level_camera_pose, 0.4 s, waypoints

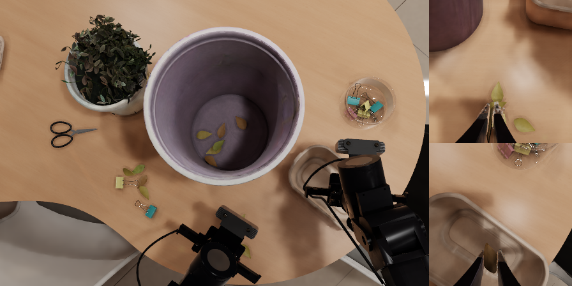R 194 781 28, 5 94 33, 100 -2 -9, 15. L -30 798 -66, 31 81 49, 84 0 -54, 5. Camera 857, -8 99 14, 100 8 0
R549695257505594533600498491015 L492700233531581549584500446005

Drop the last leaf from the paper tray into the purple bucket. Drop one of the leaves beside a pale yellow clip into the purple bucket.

R539658258483577561598506520000 L485660237540571558583499444000
